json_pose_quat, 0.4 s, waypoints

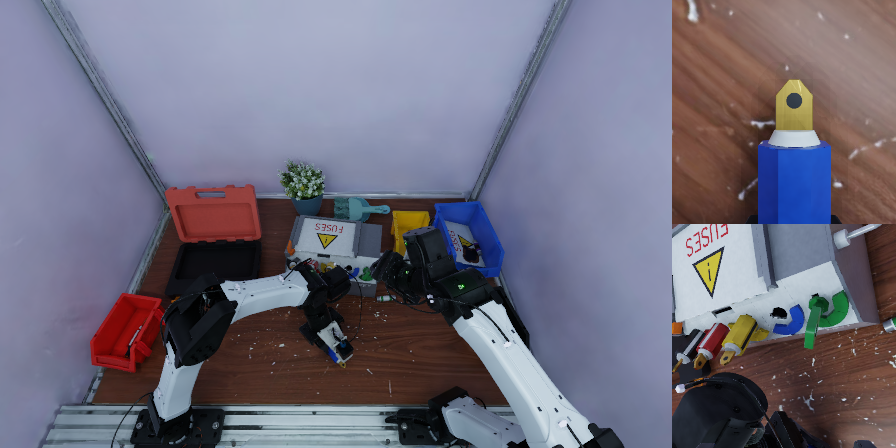R 260 -172 251, 57 36 -74, -26 -78 -57, 60. L 173 -44 29, -35 -24 -91, -61 79 2, 26. Camera -117 -69 877, 64 1 -77, 0 -100 -1
{"right": {"position": [0.260, -0.172, 0.251], "rotation": [0.256, -0.909, 0.213, -0.252], "gripper": 0.060}, "left": {"position": [0.173, -0.044, 0.029], "rotation": [0.208, 0.318, -0.923, 0.059], "gripper": 0.026}}

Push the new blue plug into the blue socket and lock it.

{"right": {"position": [0.256, -0.167, 0.275], "rotation": [0.306, -0.909, 0.163, -0.231], "gripper": 0.069}, "left": {"position": [0.207, -0.057, 0.104], "rotation": [0.218, 0.329, -0.890, 0.231], "gripper": 0.014}}
